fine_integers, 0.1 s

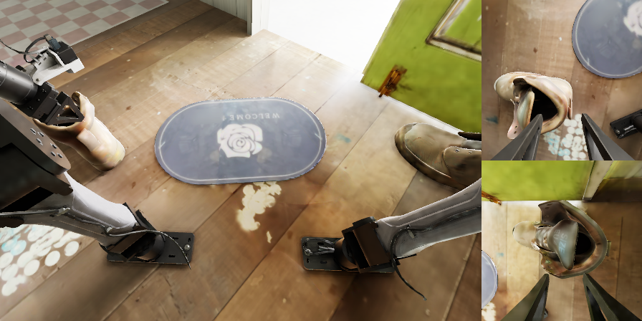R 144 -591 218, 36 -15 -92, -62 -77 -11, 51. L 245 404 211, 36 -9 -93, -51 -85 -12, 58. Camera -81 -4 546, 52 5 -85, 4 -100 -3
14425,-59057,21793,28713,-10507,6165,5073,24537,40384,21127,-29485,8539,-5903,5825

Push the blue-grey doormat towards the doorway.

15885,-56018,24332,28579,-9239,7076,4542,24427,38037,23020,-29545,7631,-7748,5844
